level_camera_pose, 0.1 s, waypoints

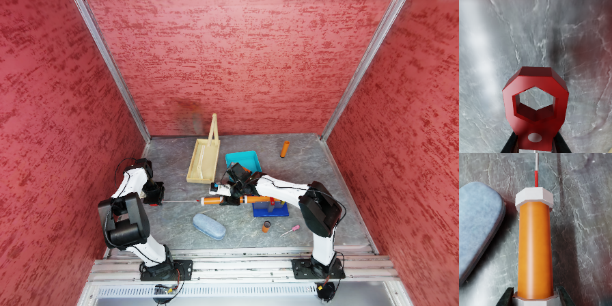R -38 805 385, -63 78 -1, -3 -1 100, 36. L -329 817 386, 9 100 -1, 0 1 100, 26. Camera 888, 0 77 64, 100 0 0
R491701346437578499497499600036 L418704347509600499500501600026

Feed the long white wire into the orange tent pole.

R491701346438579498497500600000 L418705345510599497499503600000
